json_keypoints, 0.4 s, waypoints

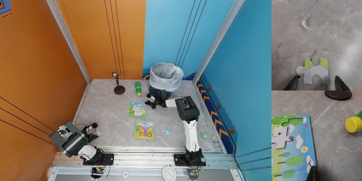R 452 -39 17, 23 83 -50, 96 -26 1, 0. L 168 363 25, 35 -53 -77, -83 -56 1, 54. Camera -122 48 897, 64 1 -77, 1 -100 -1
{"right": {"points": [423.8, -138.8, 77.7, 442.0, -36.2, 17.4, 461.3, -41.4, 17.6]}, "left": {"points": [126.2, 426.9, 117.5, 137.9, 342.6, 25.3, 199.0, 383.8, 24.8]}}

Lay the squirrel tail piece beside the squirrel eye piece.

{"right": {"points": [418.7, -140.1, 66.6, 436.4, -39.9, 2.2, 455.6, -45.5, 1.7]}, "left": {"points": [127.0, 428.0, 107.7, 138.4, 343.3, 15.8, 199.6, 384.3, 15.2]}}
